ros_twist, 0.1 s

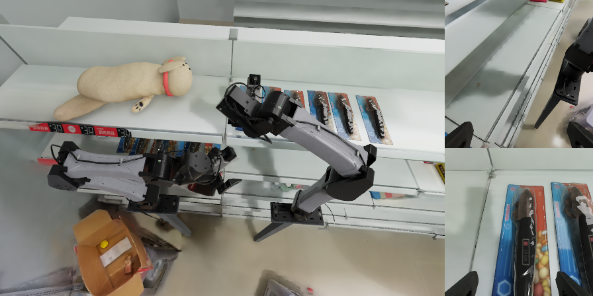R 237 -54 356, 79 2 -61, 0 -100 -3, 76. L 78 -18 244, 38 -79 -47, -90 -43 -1, 90. Camera -195 4 842, 51 3 -86, 7 -100 1

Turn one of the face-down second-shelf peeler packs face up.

right_twist: {linear: {x: -0.029, y: -0.022, z: 0.023}, angular: {x: 0.00, y: -0.24, z: -0.03}}
right_gripper: {position: 0.077}
left_twist: {linear: {x: 0.025, y: -0.002, z: -0.093}, angular: {x: 0.12, y: 0.09, z: 0.25}}
left_gripper: {position: 0.090}
